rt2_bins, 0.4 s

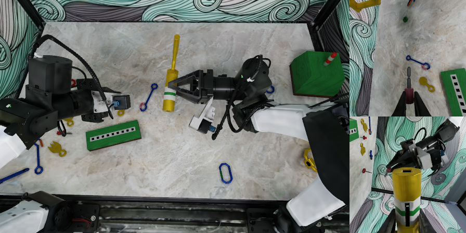R 298 -1 225, -2 100 6, -29 -6 95, 28. L 296 154 185, 55 -50 -67, -79 -6 -61, 11. Camera -2 -18 698, 42 3 -91, 2 -100 -2

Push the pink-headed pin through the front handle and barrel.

0 128 128 129 129 128 128 255 136 107 144 133 110 105 255
